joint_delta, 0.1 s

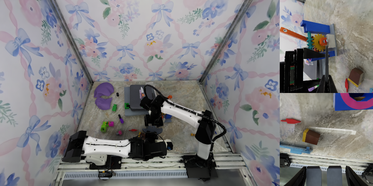R joints 53 111 99 -79 -9 50, 192 0 149, -16 9 -98, 4 -99 -9, 68. L joints -89 76 54 -33 -45 31, 125 -9 193, 70 -40 -59, -62 6 -78, 5. Camera -116 85 900, 62 -1 -78, -1 -100 0

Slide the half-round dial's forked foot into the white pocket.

R495483543458512494501 L500500500500500500495
